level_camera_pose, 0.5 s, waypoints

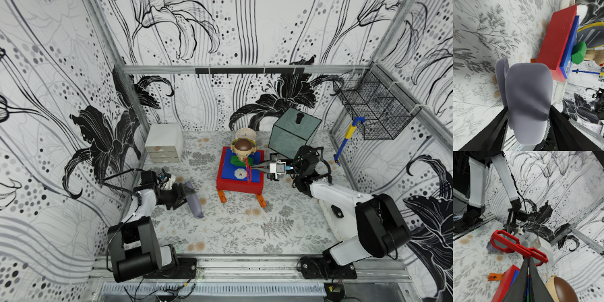R 94 602 415, -100 -3 -3, -1 -60 80, 5. L -173 789 393, 67 64 36, 59 -76 25, 55. Camera 901, -1 77 63, 100 1 0
R524651354400497497499440580005 L457697348567564536559424525055

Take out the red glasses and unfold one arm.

R525646351402482495507441580000 L458704346567567531561426529040
